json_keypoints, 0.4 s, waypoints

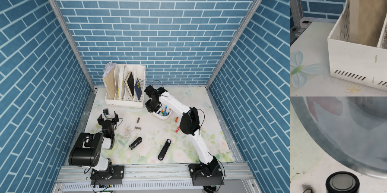R 397 29 95, 6 22 -97, -63 -75 -20, 13. L 356 341 126, 95 27 -18, 27 -96 -3, 91. Camera -111 85 895, 64 -2 -77, -2 -100 1
{"right": {"points": [389.7, 3.0, 211.9, 407.3, 41.5, 98.4, 386.4, 16.4, 91.5]}, "left": {"points": [242.2, 308.9, 147.1, 370.6, 287.5, 124.1, 341.2, 394.3, 127.3]}}

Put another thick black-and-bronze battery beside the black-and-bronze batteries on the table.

{"right": {"points": [324.8, 118.7, 193.0, 352.6, 167.6, 86.5, 340.3, 153.8, 78.9]}, "left": {"points": [242.2, 309.0, 147.2, 370.7, 287.7, 124.2, 341.1, 394.5, 127.4]}}
